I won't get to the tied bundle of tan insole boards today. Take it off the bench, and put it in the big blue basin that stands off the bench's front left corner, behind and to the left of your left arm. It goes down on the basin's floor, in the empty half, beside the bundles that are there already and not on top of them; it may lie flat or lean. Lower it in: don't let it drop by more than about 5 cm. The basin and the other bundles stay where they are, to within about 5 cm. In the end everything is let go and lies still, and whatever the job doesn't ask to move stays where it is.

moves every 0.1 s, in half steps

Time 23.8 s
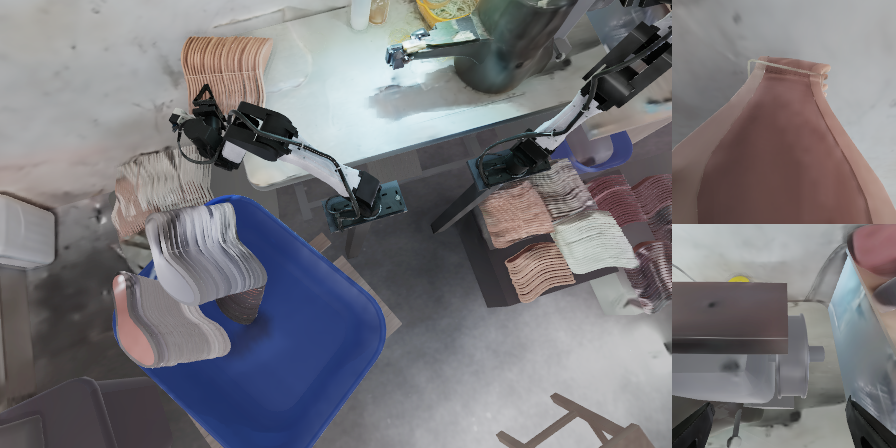C576 R678680443477556580596502527092 L411743411491505599493400504060

L498326473511498508490
L489340478512498512490
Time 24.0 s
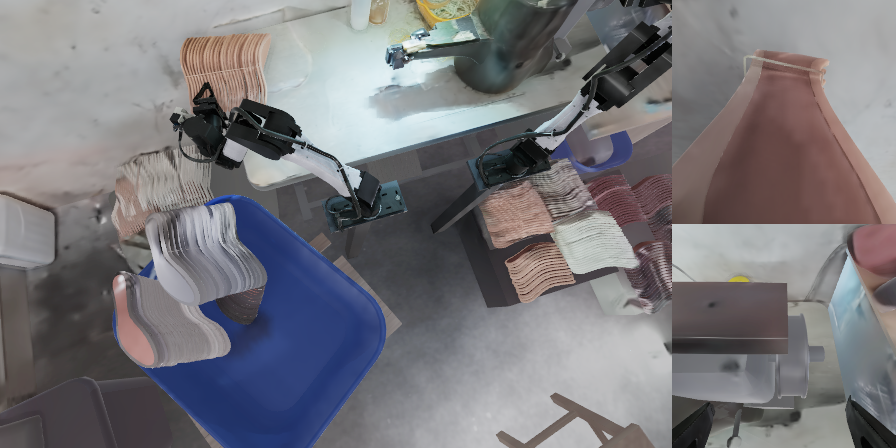C576 R678680443477556580596502527092 L412740410490506599490401505059

L485352479512498516490
L486340474513496518490
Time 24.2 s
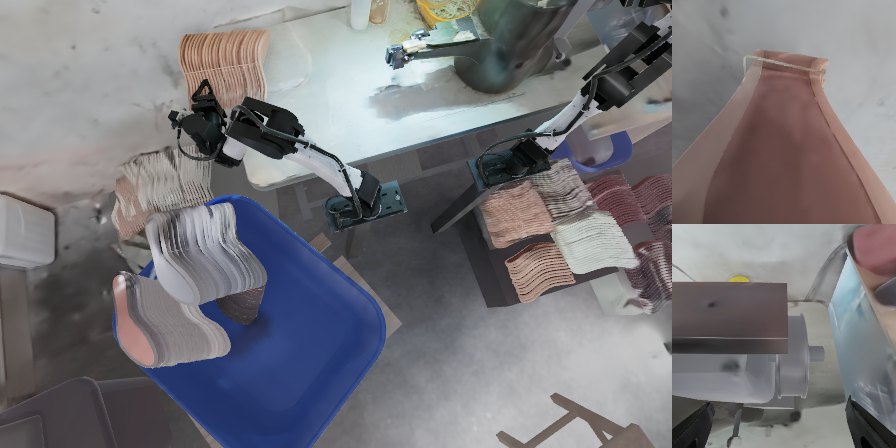C576 R678680443477556580596502527092 L412737410490506599491401505059

L488356474512496514490
L491340468512494516490
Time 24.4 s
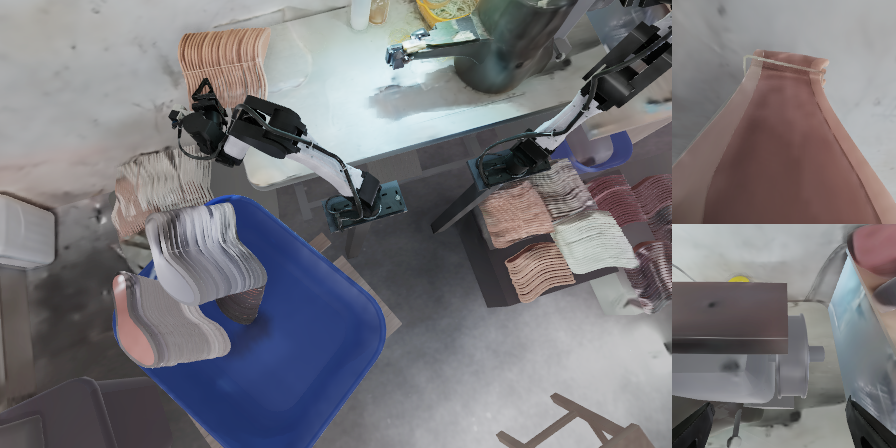C576 R678680443477556580596502527092 L413735409489506599490401505059

L488346474512496516490
L486356476513498518490
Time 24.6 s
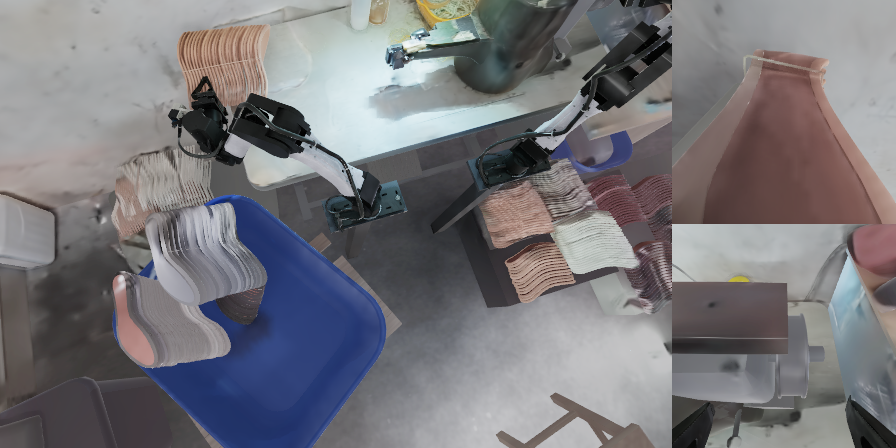C576 R678680443477556580596502527092 L414732409488507599490401505059

L483368479513498520490
L483382479514498516490
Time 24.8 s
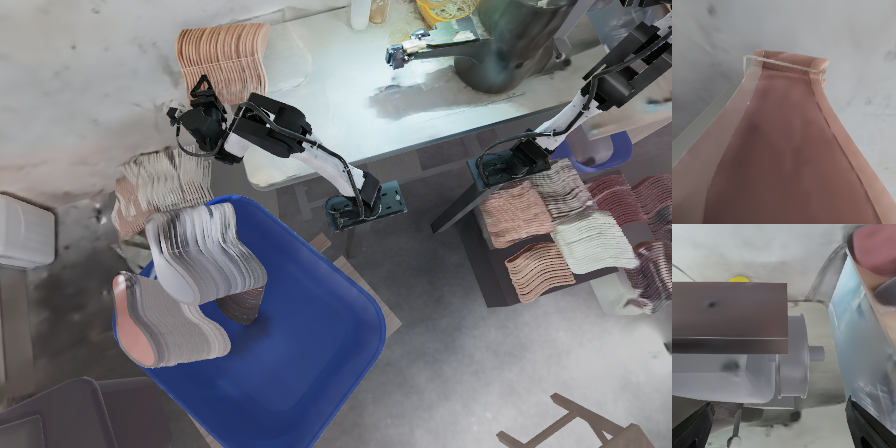C576 R678680443477556580596502527092 L414730409488506599490401505059

L483384477514500516490
L483384479514500516490
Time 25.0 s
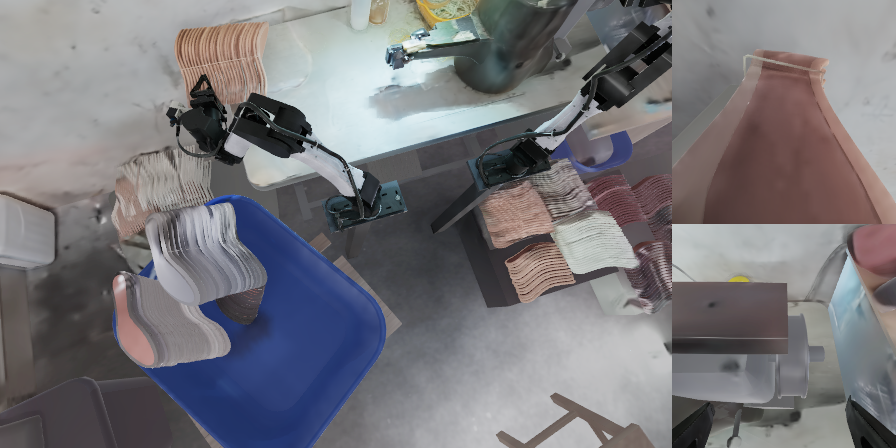C576 R678680443477556580596502527092 L413729408487505599490401504059

L485390479512500516490
L488402486510500516490
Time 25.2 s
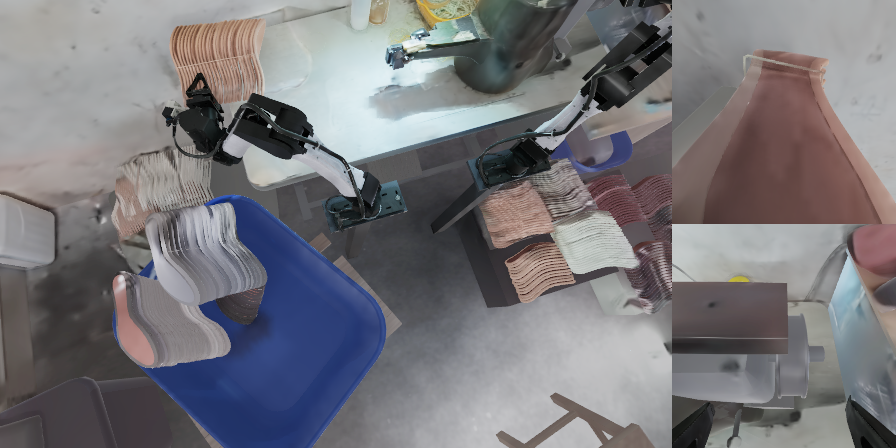C576 R678680443477556580596502527092 L412724406486503599492400502059

L493424495508502515490
L496452501504502511490
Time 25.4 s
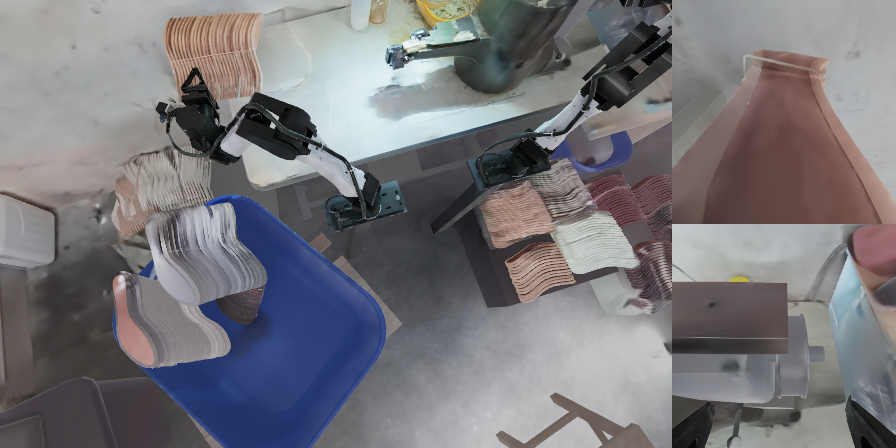C576 R678680443477556580596502527092 L412717406487500599496400500059

L497480506
L495498503
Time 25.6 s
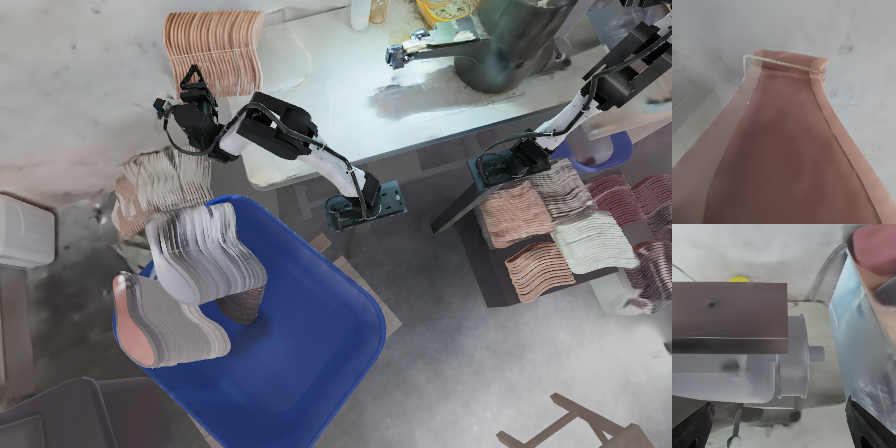C576 R678680443477556580596502527092 L412715406489499599498400499059

L493504503
L493504503
L493502503
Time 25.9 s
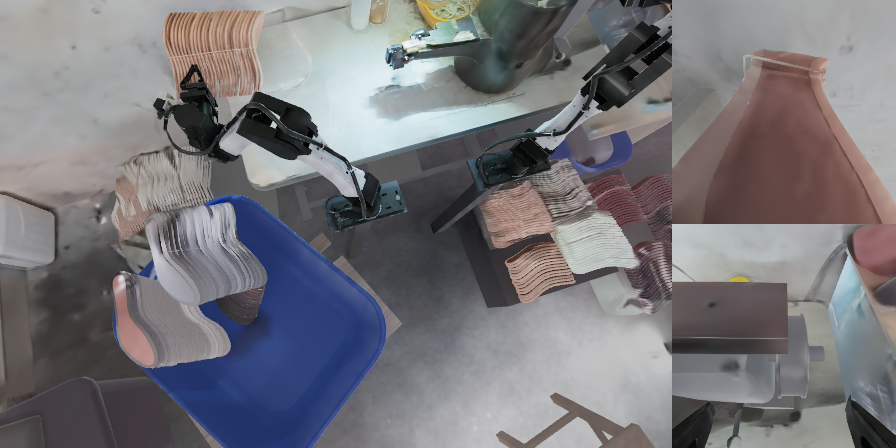C576 R678680443477556580596502527092 L412715406489499599497400499059

L493502503
L494502501
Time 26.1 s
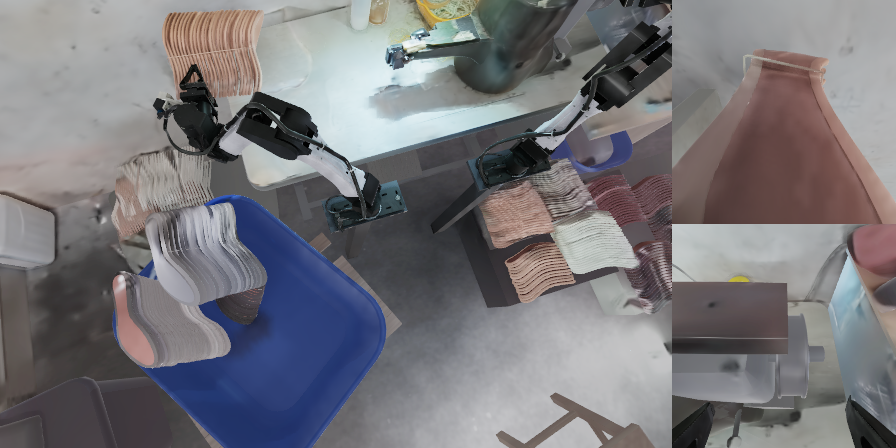C576 R678680443477556580596502527092 L412715406488500599497400499059

L496504499
L498504500
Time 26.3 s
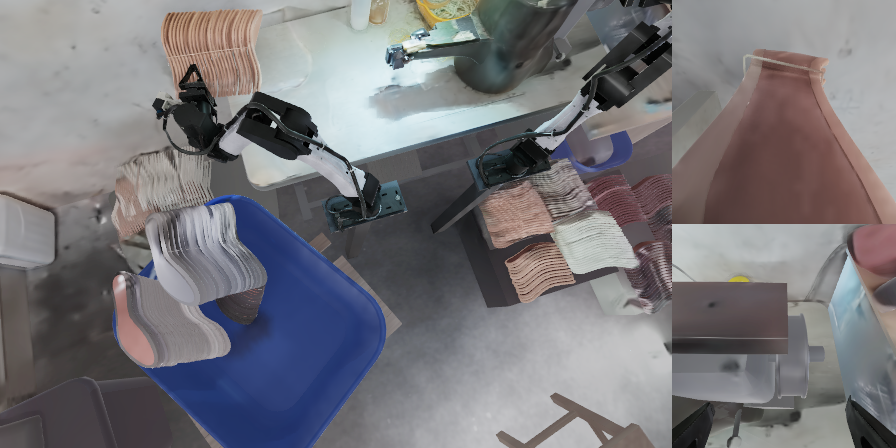C576 R678680443477556580596502527092 L412715406488499599497400499059

L498504500
L500504500
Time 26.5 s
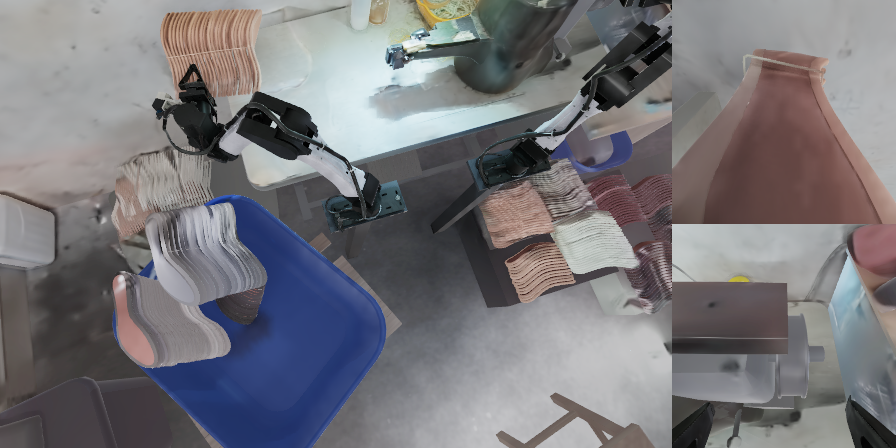C576 R678680443477556580596502527092 L411715406487499599498400499059

L500504500
L500504500
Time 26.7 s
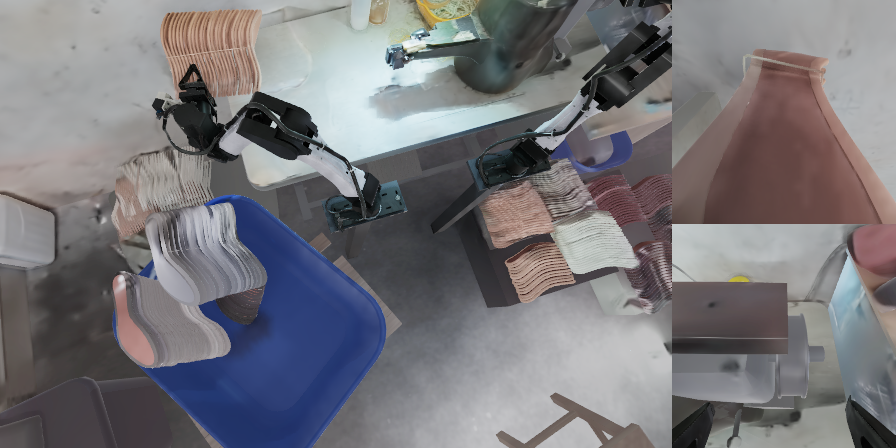C576 R678680443477556580596502527092 L411715406487499599498400499059

L504488476500490500490
L507474453500480498490
L514450409500462498490
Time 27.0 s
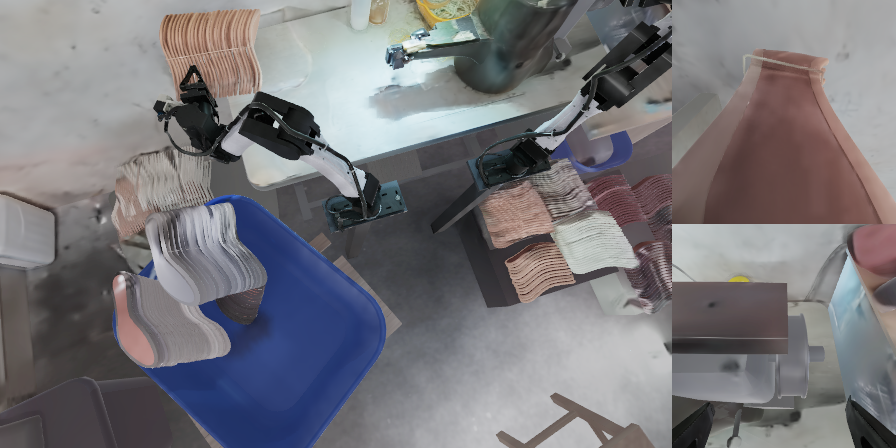C576 R678680443477556580596502527092 L412714403482500598497400500059

L514426373500448500490
L505416351500438502490
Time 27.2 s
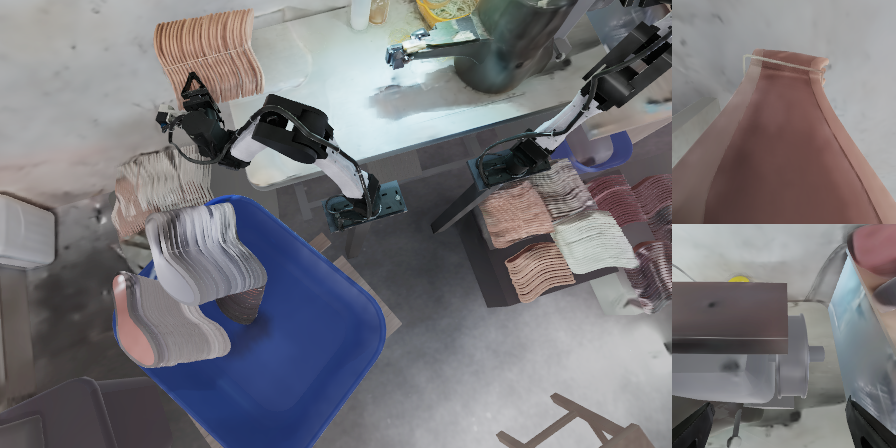C576 R678680443477556580596502527092 L414707393470501595497400499059

L500422344500434502490
L498442344500432500490
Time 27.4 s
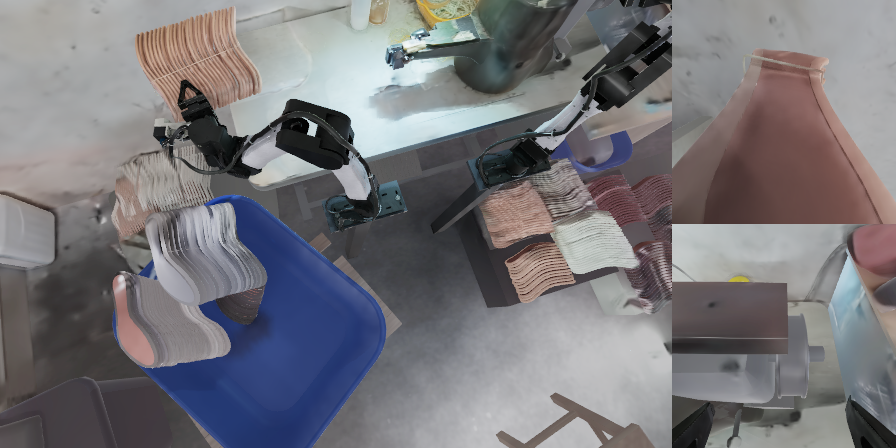C576 R678680443477556580596502527092 L414698380453499588499400499059

L498460346501434496490
L498476346501434494490
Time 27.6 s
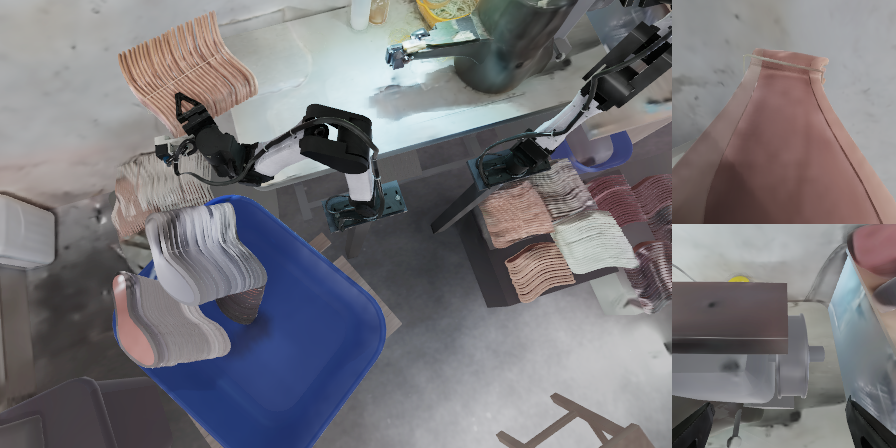C576 R678680443477556580596502527092 L414693367439500579499400499059

L498482342501434496490
L503486339501434496490
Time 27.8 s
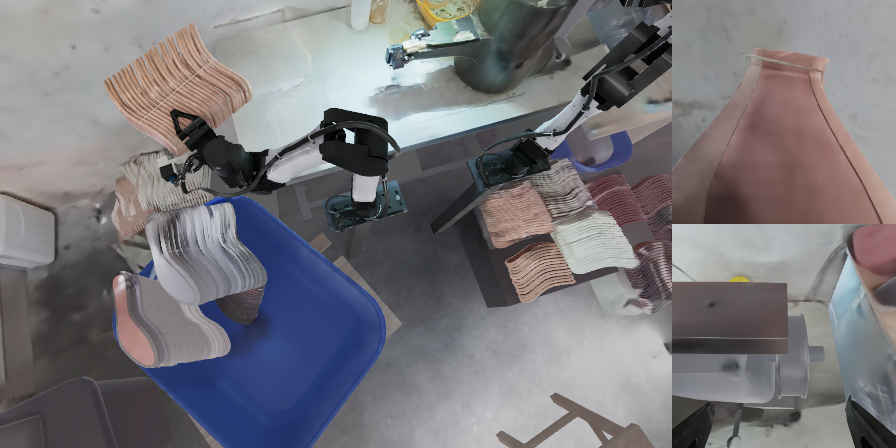C576 R678680443477556580596502527092 L414690354426501567498400499059

L505488337500434498490
L511496336500434498490
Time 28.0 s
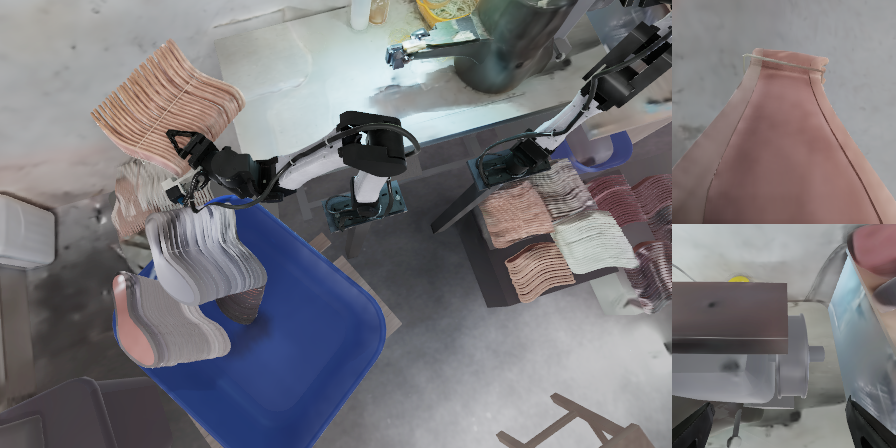C576 R678680443477556580596502527092 L414688341415501552498400499059

L513502336500436498490
L517510337501436496490
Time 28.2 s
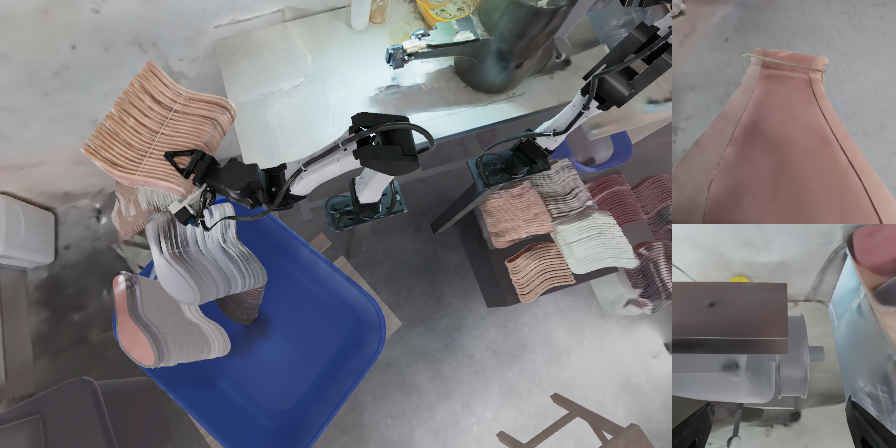C576 R678680443477556580596502527092 L415686327407501536498400498059

L521514337501438496490
L531516339499438496490
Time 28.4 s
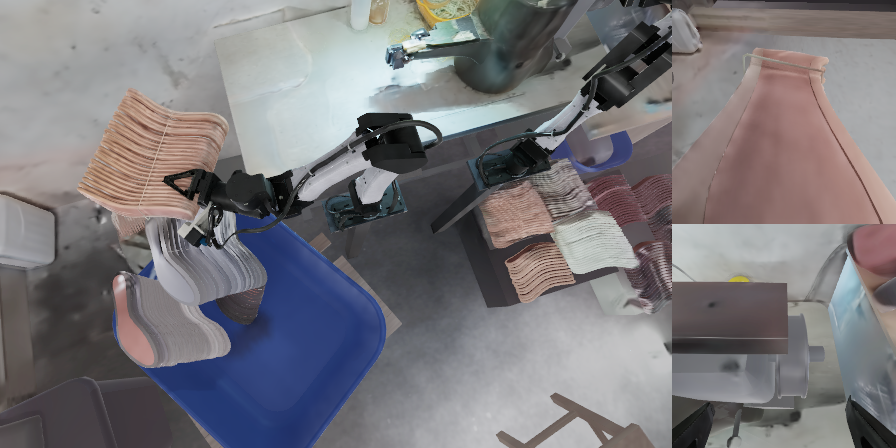C576 R678680443477556580596502527092 L417687314402503520496400498059

L537514340499438496490
L547514343498440498490
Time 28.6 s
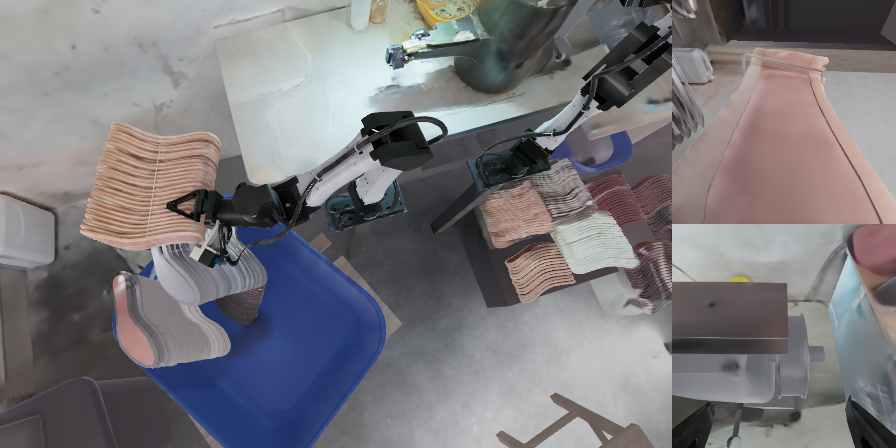C576 R678680443477556580596502527092 L419687300400505502495400497059

L554512346500442498490
L563514352500442498490
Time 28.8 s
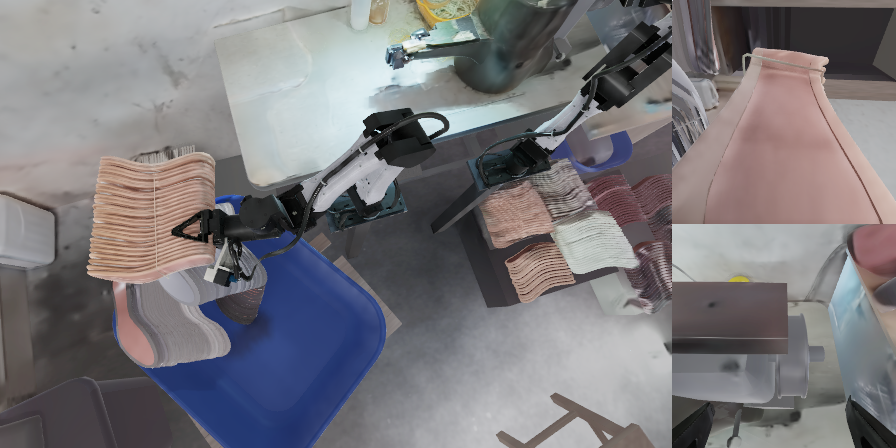C576 R678680443477556580596502527092 L424688287401506485494400497059

L571514355501444496490
L576518360501446496490
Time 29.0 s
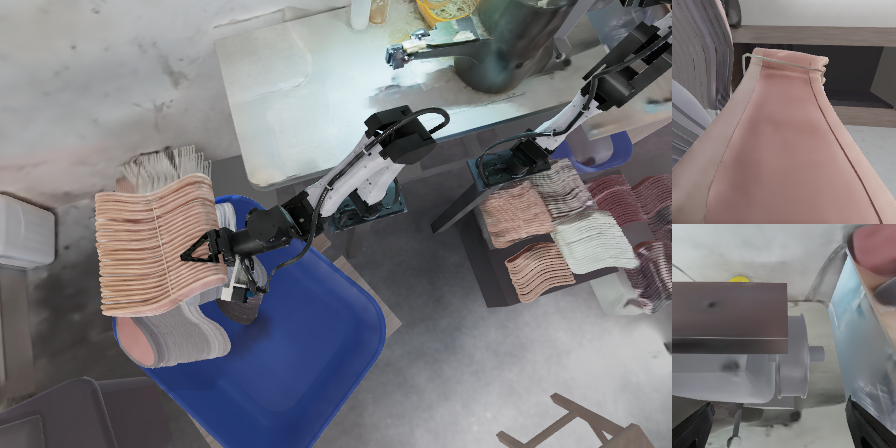C576 R678680443477556580596502527092 L430689274405508469493400495059

L580520363501446496490
L585524369501450496490
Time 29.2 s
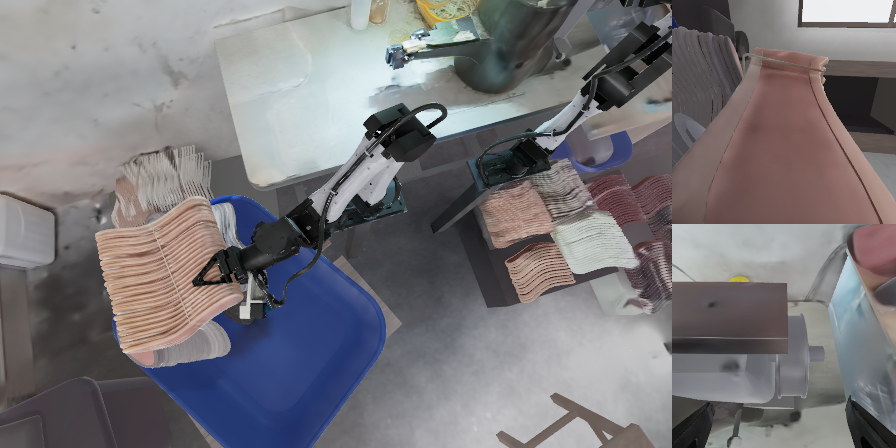C576 R678680443477556580596502527092 L437689263411510455492401494059

L588534374503452494490
L591546381505454493490
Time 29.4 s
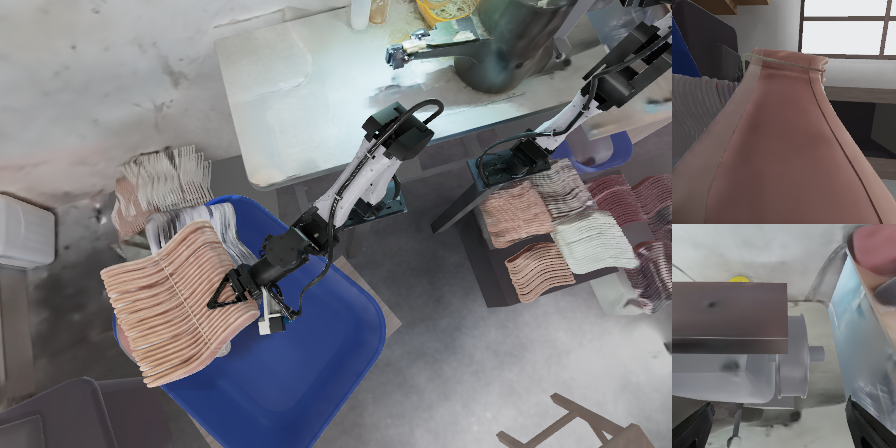C576 R678680443477556580596502527092 L445690252419511443492401493059

L591562385508456489490
L588586392512462486490
